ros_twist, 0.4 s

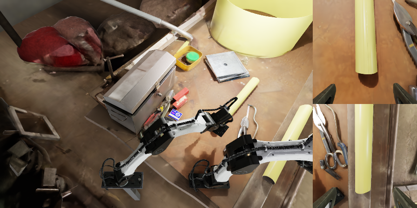R 46 -522 259, 25 -21 -94, -64 -76 0, 86. L 284 -284 95, 42 -41 -81, -68 -73 1, 85. Camera -192 16 997, 56 3 -83, 2 -100 -3

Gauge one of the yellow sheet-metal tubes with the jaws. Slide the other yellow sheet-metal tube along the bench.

right_twist: {linear: {x: 0.000, y: 0.000, z: 0.000}, angular: {x: 0.00, y: 0.00, z: 0.00}}
right_gripper: {position: 0.084}
left_twist: {linear: {x: 0.000, y: -0.004, z: -0.006}, angular: {x: 0.01, y: 0.01, z: 0.00}}
left_gripper: {position: 0.085}
